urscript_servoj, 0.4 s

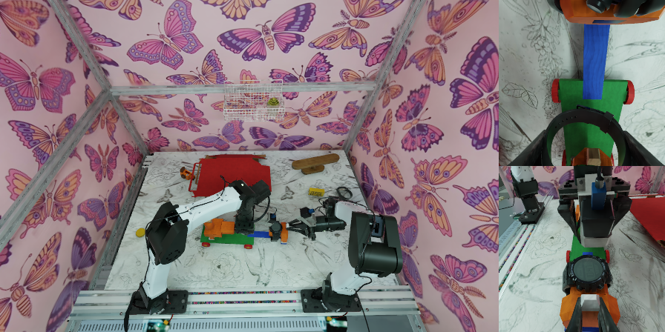R joints -9 94 45 -57 -71 -107, 230 -175 124, 5 95 -31, 100 -6 -1, 15. L joints -52 118 97 -68 0 43, 251 -9 96, 1 -3 -100, -100 7 -1, 69. Camera -107 -27 906, 63 0 -77, -1 -100 -1
servoj([-0.1580, 1.6340, 0.7776, -0.9902, -1.2433, -1.8684]) # right
rq_move(213) # right
servoj([-0.9019, 2.0545, 1.6978, -1.1891, 0.0008, 0.7456]) # left
rq_move(64) # left

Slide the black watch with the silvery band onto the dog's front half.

rq_move(216) # right
servoj([-0.9109, 2.0498, 1.6849, -1.2155, -0.0040, 0.7396]) # left
rq_move(176) # left
